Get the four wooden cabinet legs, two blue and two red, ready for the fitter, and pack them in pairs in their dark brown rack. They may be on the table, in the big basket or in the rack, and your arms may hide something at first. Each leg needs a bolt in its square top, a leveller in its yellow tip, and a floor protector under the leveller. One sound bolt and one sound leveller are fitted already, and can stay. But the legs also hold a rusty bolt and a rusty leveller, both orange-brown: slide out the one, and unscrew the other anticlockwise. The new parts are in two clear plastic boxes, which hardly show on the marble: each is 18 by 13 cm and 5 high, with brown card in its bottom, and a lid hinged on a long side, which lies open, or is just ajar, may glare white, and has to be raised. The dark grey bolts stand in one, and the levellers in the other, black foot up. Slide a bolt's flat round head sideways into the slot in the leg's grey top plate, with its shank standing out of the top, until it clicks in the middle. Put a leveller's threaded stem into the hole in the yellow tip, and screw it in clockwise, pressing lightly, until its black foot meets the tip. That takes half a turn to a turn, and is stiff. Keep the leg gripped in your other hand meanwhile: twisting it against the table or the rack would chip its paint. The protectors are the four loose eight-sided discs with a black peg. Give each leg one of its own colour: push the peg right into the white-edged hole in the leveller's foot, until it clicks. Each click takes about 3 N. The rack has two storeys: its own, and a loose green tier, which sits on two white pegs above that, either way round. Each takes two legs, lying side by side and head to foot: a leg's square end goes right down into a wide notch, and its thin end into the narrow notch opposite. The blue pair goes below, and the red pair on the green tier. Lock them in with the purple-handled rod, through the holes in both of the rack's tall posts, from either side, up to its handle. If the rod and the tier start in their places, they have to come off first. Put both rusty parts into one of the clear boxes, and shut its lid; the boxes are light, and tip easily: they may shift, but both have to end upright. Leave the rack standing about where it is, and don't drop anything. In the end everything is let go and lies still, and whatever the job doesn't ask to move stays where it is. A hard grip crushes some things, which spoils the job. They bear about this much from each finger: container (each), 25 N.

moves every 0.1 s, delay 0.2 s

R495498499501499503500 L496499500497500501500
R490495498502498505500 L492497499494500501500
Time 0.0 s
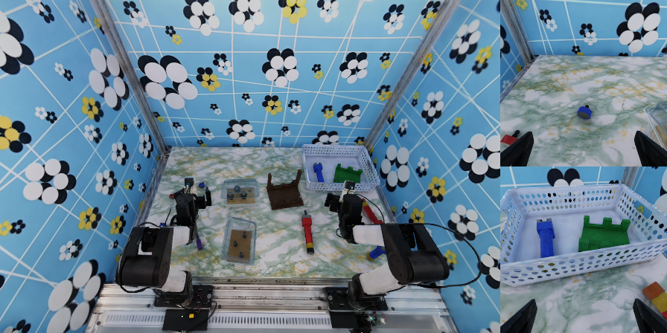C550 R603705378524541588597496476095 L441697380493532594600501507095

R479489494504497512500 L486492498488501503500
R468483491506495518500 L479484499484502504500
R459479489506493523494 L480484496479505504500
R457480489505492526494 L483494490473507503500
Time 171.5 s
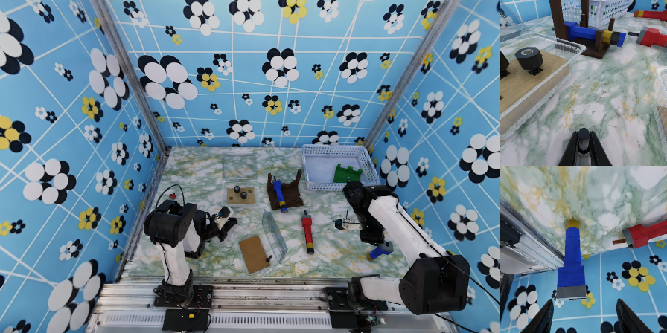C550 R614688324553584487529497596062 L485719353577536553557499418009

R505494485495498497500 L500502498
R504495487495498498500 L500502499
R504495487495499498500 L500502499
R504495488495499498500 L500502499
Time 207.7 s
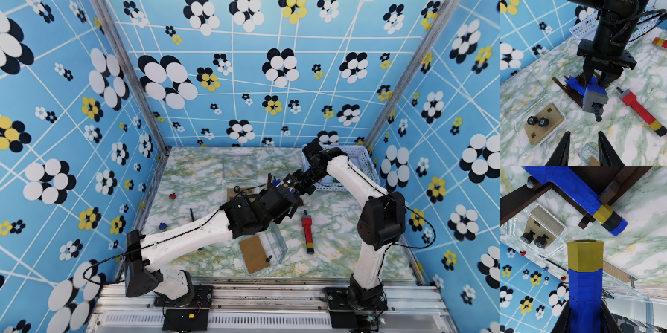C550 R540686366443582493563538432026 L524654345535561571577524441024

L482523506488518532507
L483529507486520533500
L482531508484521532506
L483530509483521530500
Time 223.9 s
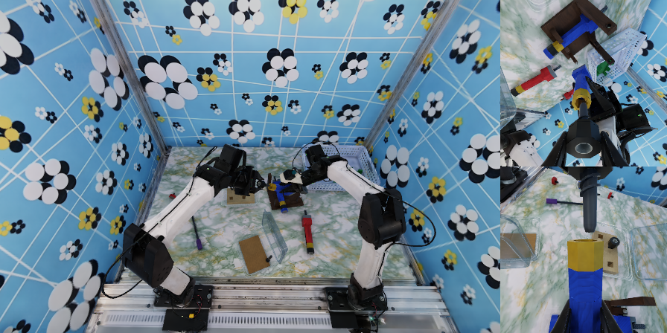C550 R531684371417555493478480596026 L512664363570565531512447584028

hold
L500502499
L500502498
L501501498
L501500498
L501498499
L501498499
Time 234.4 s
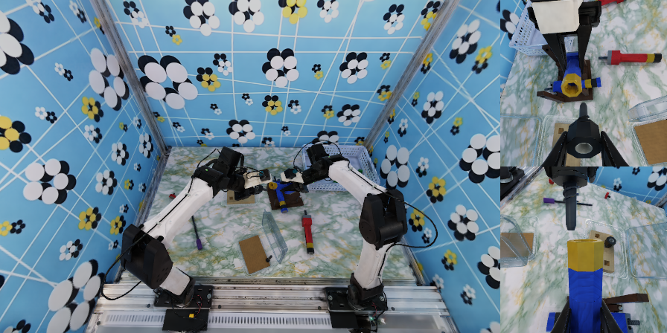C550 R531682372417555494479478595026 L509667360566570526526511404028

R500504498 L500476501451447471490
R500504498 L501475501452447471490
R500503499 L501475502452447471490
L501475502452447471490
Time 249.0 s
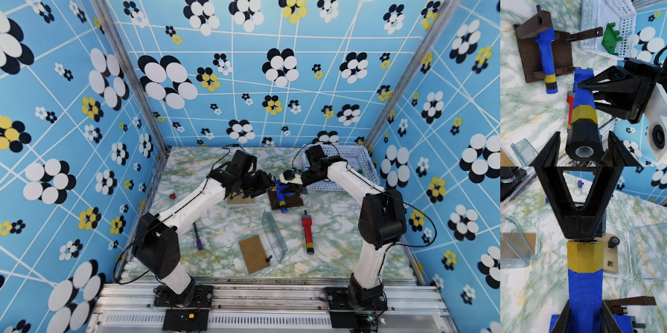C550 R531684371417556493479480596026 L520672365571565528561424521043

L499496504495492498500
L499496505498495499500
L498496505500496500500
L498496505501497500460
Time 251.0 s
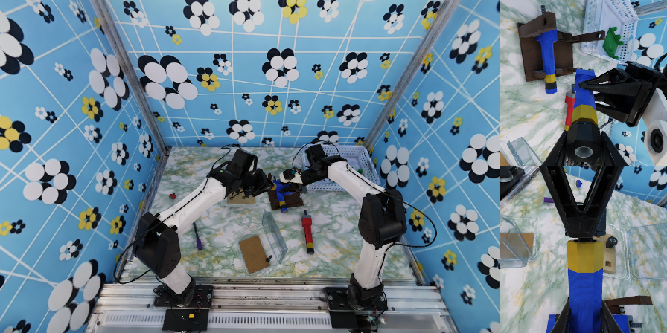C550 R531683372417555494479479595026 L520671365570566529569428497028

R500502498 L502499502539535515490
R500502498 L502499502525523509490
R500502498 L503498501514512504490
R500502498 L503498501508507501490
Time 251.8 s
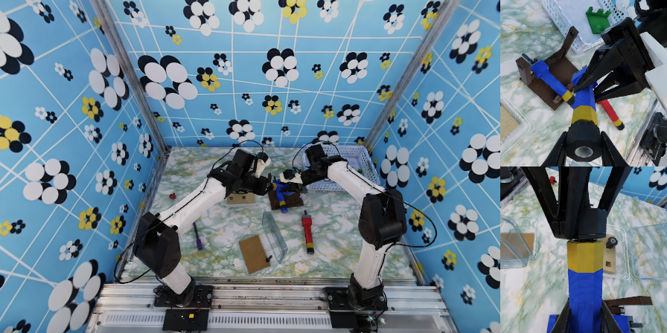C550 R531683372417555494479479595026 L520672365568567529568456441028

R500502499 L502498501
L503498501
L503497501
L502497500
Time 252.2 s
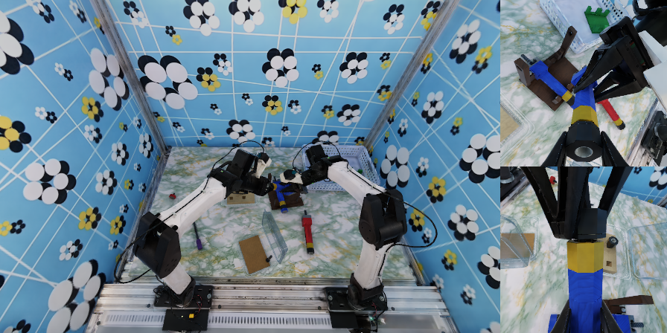C550 R531683372417555494479479596026 L520672365569567529567456440028

L502497500
L502497500
L502497500
L501498500
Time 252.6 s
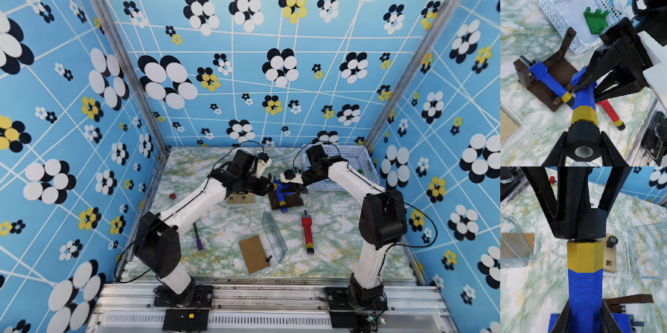C550 R531683372417555494479479596026 L520672365569566529567456440028

L501497500
L501497500
L501498500
L501497500
L501497500
L501498500
L501498500
L501498500
L501498500
L501498500507505502490
L501498500513511505490
L501498500518516507490
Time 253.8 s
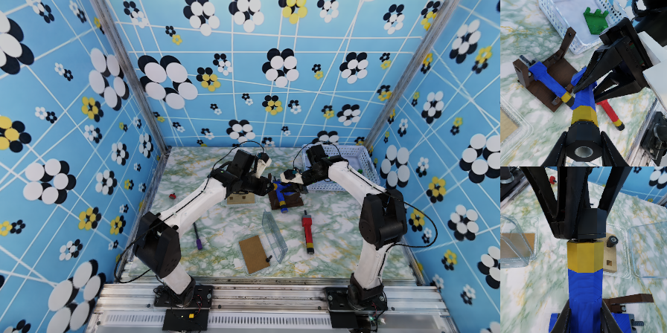C550 R531683372417555494480480596026 L520672365569566529567456440028

L500498500521518509490
L500498500523520509490
L501498500523521510490
L500498500524521510490
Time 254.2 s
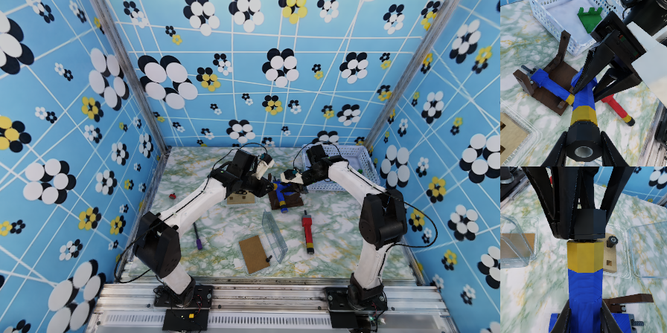C550 R531683372417555494480480596026 L520672366569566529559471425028

L501498499524521510490
L500498499524521510490
L500498499524521510490
L500498499524521510490
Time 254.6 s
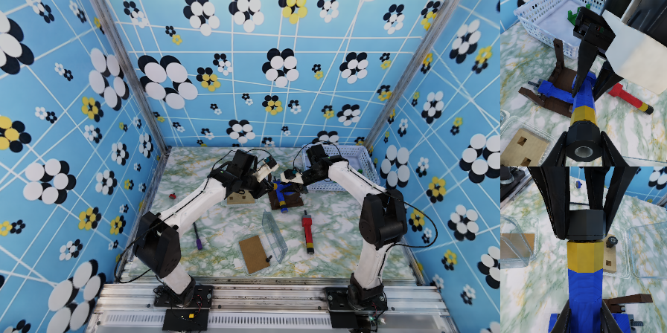C550 R531683372417555494480479596026 L520672366569566529545492411028

L500498499524521511490
L500498499524521511490
L500498499523521511490
L500498498523521511490
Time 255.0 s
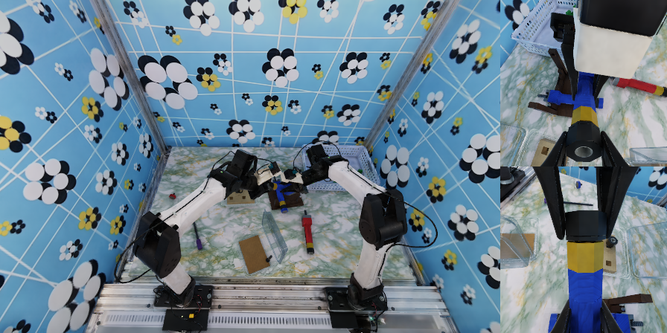C550 R531683372417555494480479596026 L520672366569566530527515405028

L500498498523521511490
L500498498523521510490
L500498498523521510490
L500498497523521510490
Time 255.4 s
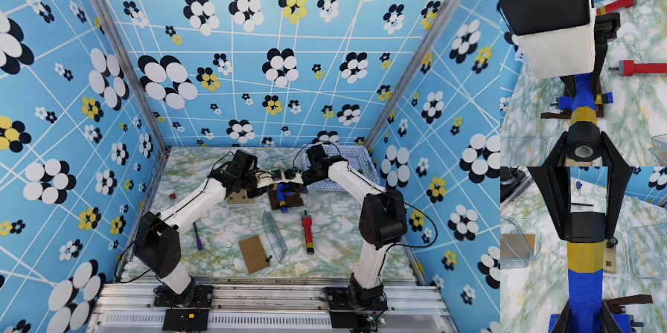C550 R531683372417555494479479596026 L520672366569566530506536407028

L500499497522522511490
L500499497523522511490
L500499497523522511490
R501502499 L500500500500500500490
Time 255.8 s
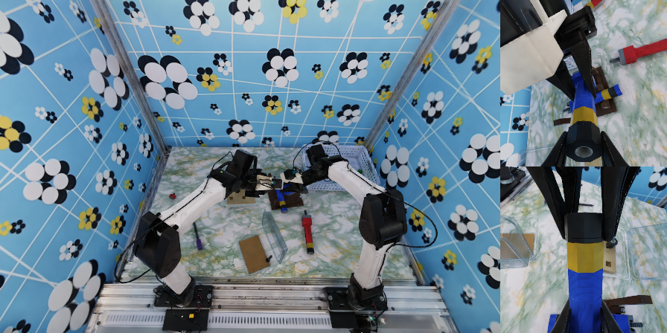C550 R531683372416555494479478595026 L520672367569566531487553416028

R502503497497500499490 L500500500500500500490
R502503496496500499490
R502503497497500499490
R502503497
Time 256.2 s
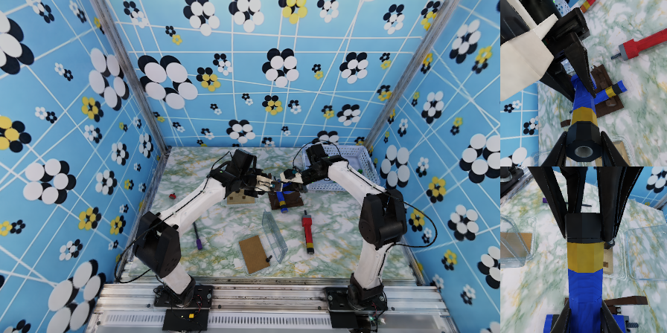C550 R531683372416555495479477595026 L520672367569565531484556419028

R502502497
R502502497
R501502498
R501502498
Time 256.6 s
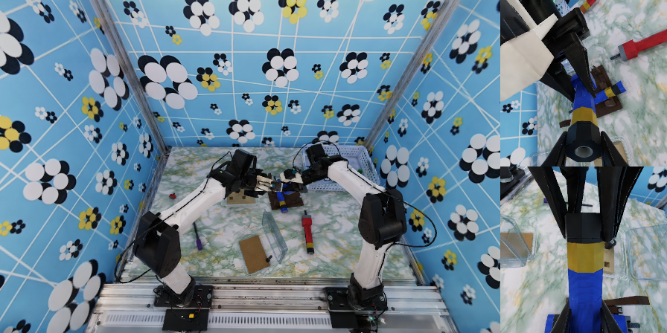C550 R531683372417555494479478595026 L520672367569565531484556418028

R501502498
R501502499
R501502499 L500499501501500501517
R501501499 L500499501501500501517
R501501499 L500499501501500501516
R500497503503500501490 L498502499
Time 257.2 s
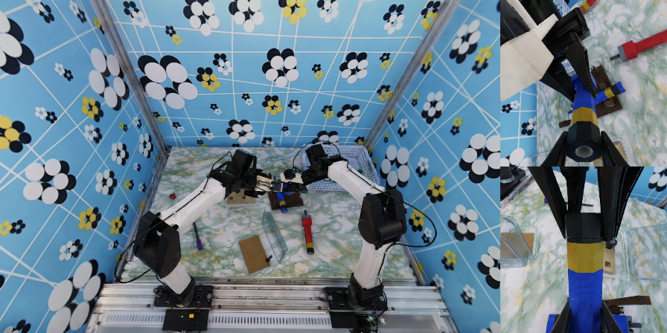C550 R531684371417556492479482596026 L520671367570564532484557420044

R499496504504500501490 L498501500
R499496504504500501490 L497501500
R499496504504500501490 L494498498
R500497503504500501490 L490495496
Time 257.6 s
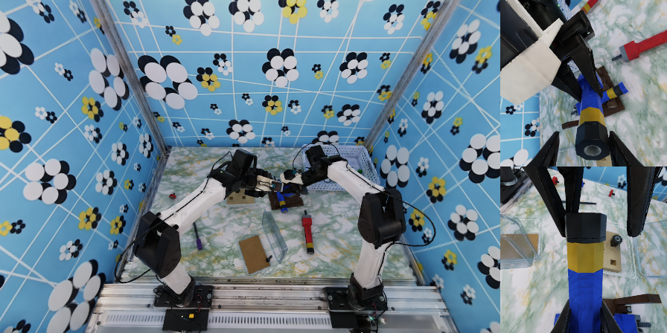C550 R531684371417556492479483596026 L520671367570564532483557420045

R500497502503500501490 L480487490
R500496501 L472478483498499500500
R499494501 L460475479497496500500
R499494501503499502490 L453477476495493499500
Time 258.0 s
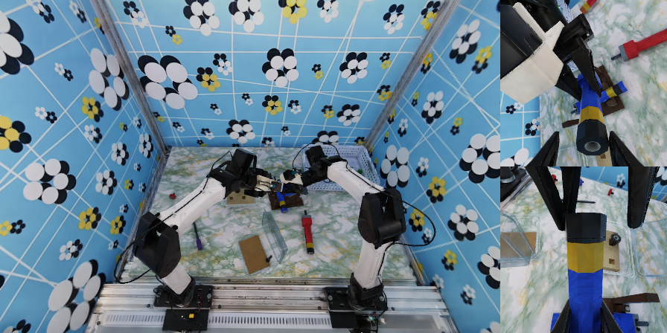C550 R531685371418556493479482596026 L518669366569565532483557420045

R498492500502499502490 L465495476492495501500
R498492500502499503490 L465518473485492503500
R498492500 L462537472480488504500
R498492500 L463542474479487504500
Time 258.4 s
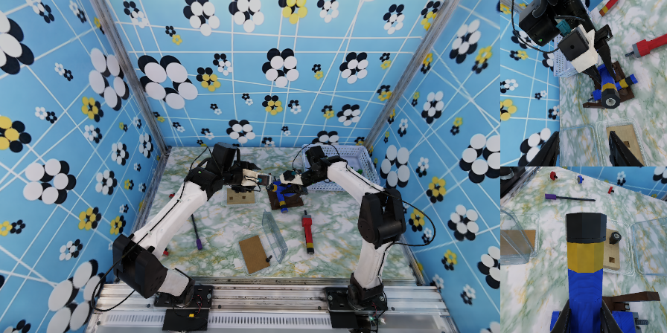C550 R532686371418557493479481596026 L508654365570557543492566425045

R498492500 L458539475480484503500
R499492499 L457537475481481501500
R499493499 L462537478482483502500
R499494500 L460539478482481501500
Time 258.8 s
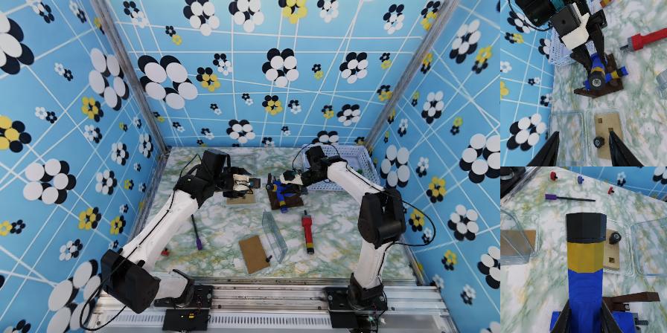C550 R532685371418556493479481596026 L498658360565560547503559419045

R500494500 L459539479482479500500
R500496501 L465539481482483501500
R500498501 L464537481483481500500
L463539480482479499500
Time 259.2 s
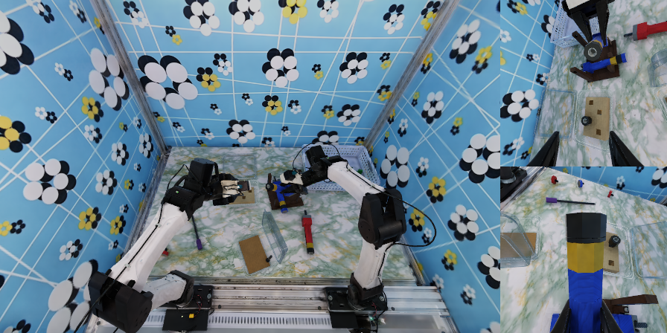C550 R531684371417555493479480596026 L487662357558561554519554418045

L455546477481475499500
L454544477482474498500
L455544477482473497500
L456546478481473496500
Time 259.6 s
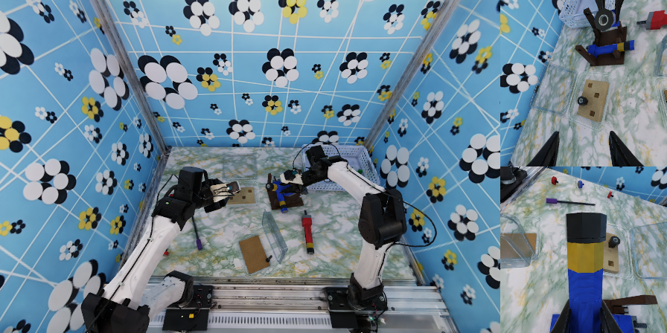C550 R531684371417555493479480596026 L476665355548562562538549421045

L458546478481473496500
L459547478482473495500
L460547477482473495500
L460546477483473494500
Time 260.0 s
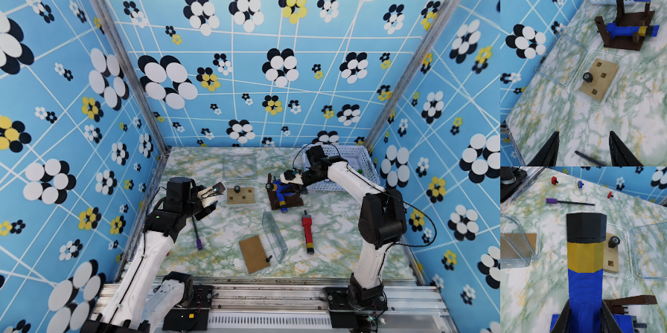C550 R531684371417555493479480596026 L464670352535563569559543431045

L461546478484473494500
L463546478484473493500
L464547478484473493500
L465546479485472492500
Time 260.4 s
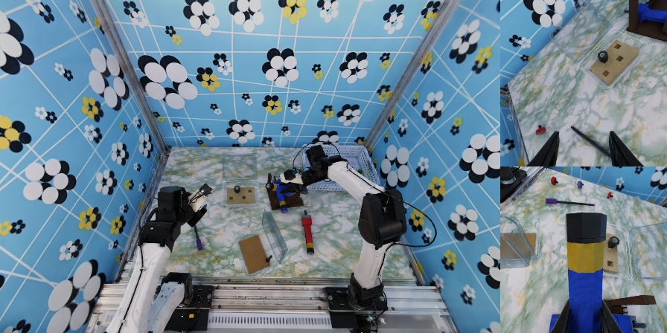C550 R531684371417555493479480596026 L453676350521564574577536447045

L465546479486472492500
L466545480488472492500
L466542481489472491500
L467542482490472491500
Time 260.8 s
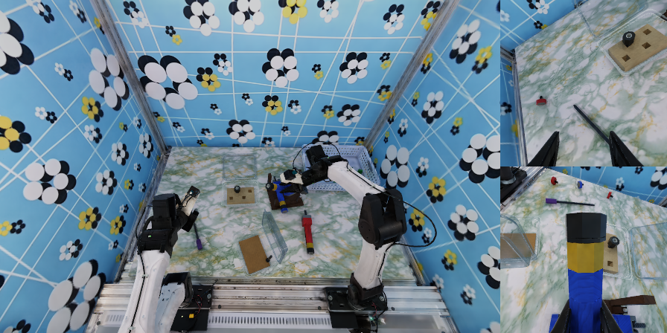C550 R531684371417555493479480596026 L442682347505567574590528468045

L467541483491472491500
L468542483492473491500
L468541483493472491500
L469541483493472491500
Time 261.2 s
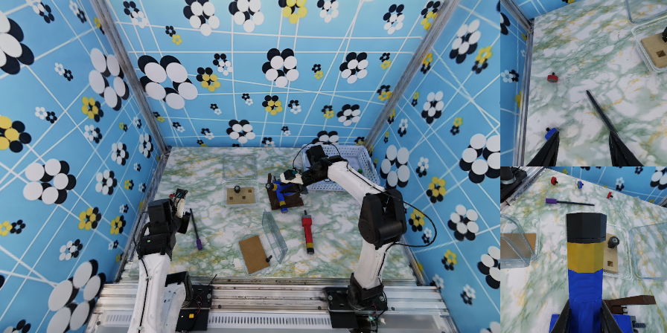C550 R531684371417555493479480596026 L432688345491568573597521492045

L470540484494472491500
L470540485495472491500
L470542486496472491500
L470544486496472490500
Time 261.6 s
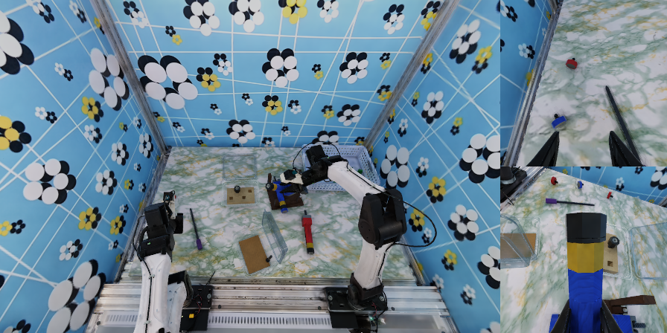C550 R531684371417555493479480596026 L423692345477567571597515517045

L473543487497473490500
L476539488498475491500
L481535489498479493500
L485533489498482494500
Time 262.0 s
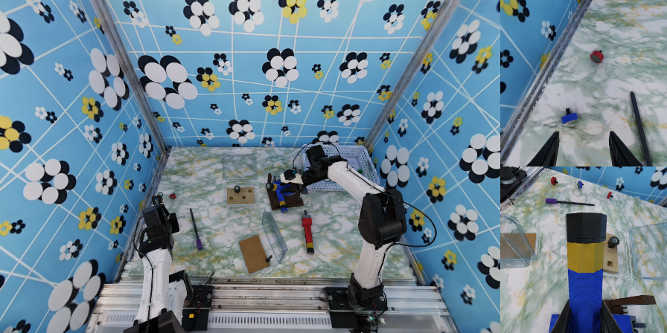C550 R531684371417555493479480596026 L414700345466568565591507540045

L488530488497485494500
L491529487497487495500
L493530486496488495500
L495531485495489495500
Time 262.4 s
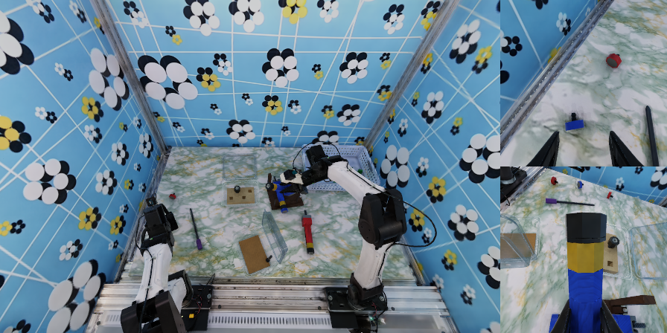C550 R531684371417555493479480596026 L410703347460566563586502552045

L497530483493491495500
L498530483493492495500
L498530483493492495500
L499531482492493495500
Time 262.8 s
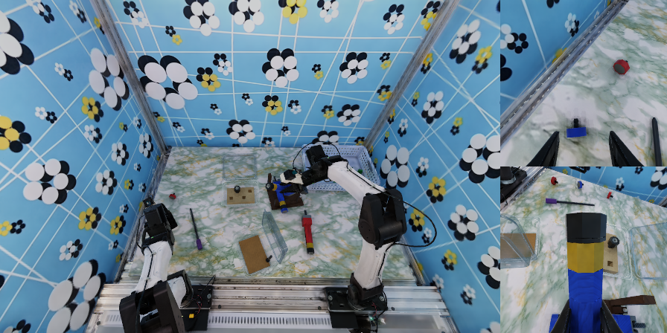C550 R531684371417555493479480596026 L408704348457565563582499557045

L501530481491494496500
L502527480491495496500
L502527479491496496500
L503528479491496496500
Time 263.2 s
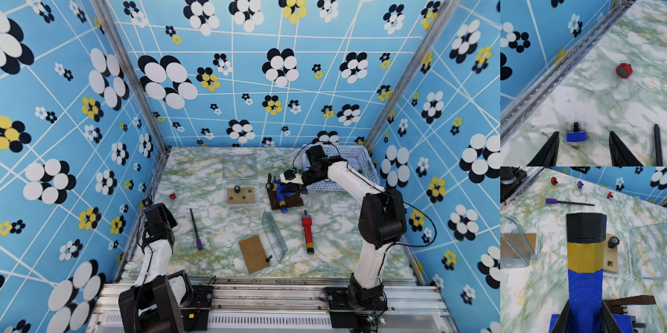C550 R531684371417555493479480596026 L407705349456565562580497560045

L503528479490497496500
L503524482491497497500
L502516487493498498500
L501509492496498498500
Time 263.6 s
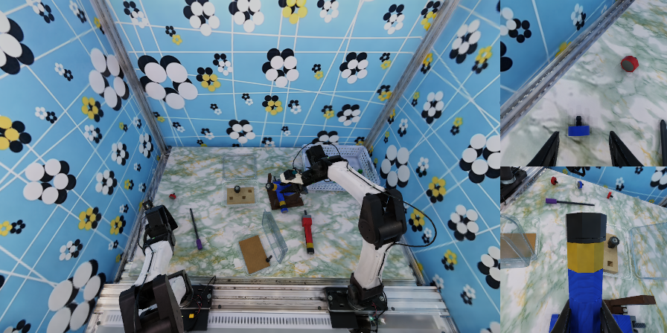C550 R531684371417555493479480596026 L407709345456568558579499561045

L501505495
L501503498
hold
hold
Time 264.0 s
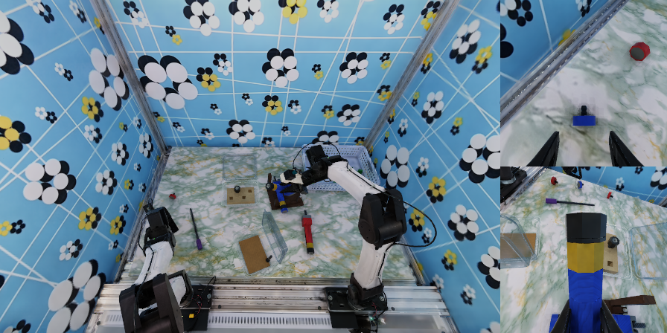C550 R531684371417555493479480596026 L408712343456571555578500563045

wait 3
L499502501
L499505502
L497511505
L495513508
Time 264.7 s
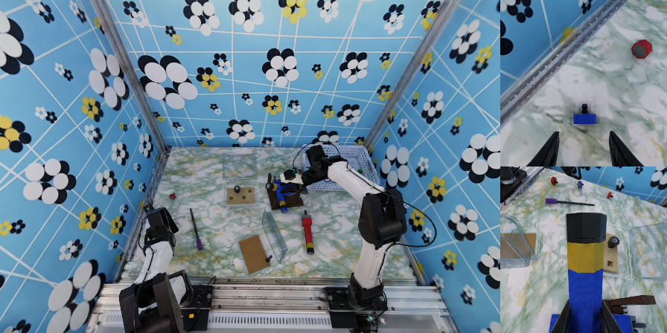C550 R531684371417555493479480596026 L408713343457572554578500563045

L495507509503501501500
L495503511504501502500
L495499513505501503500
L495502512505501502500
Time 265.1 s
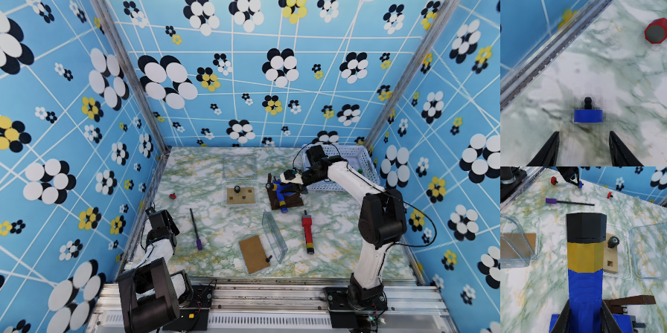C550 R531684371417555493479480596026 L407719343457574552577501564045

L496501510504501502500
L496500510504502502500
L496499510504502502500
L496501509504502502500
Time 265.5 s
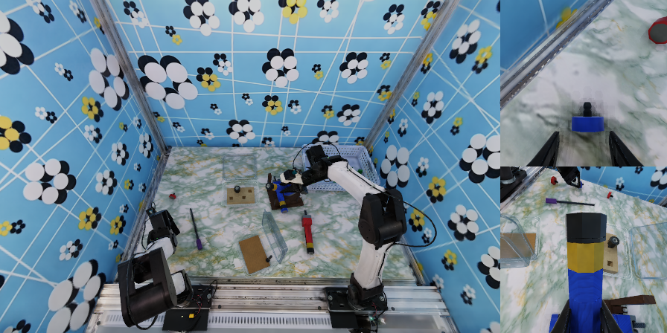C550 R531684371417555493479480596026 L406722344457574552577500564045

L497501508503502502500
L497499509503502502500
L498496509504502502500
L498495508503502502500
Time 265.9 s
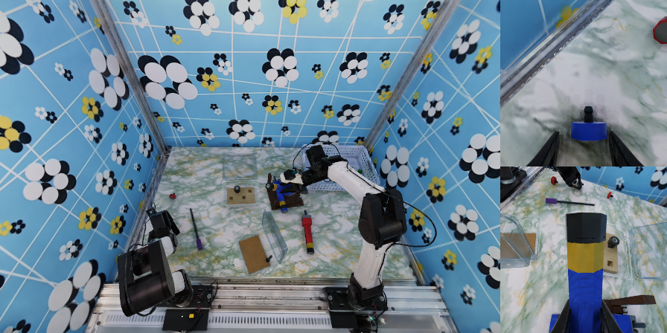C550 R531684371417555493479480596026 L406724345456573552577501564045

L499495506503502501500
L499496505502502501500
L499496505502502501500
L500496505502502501500
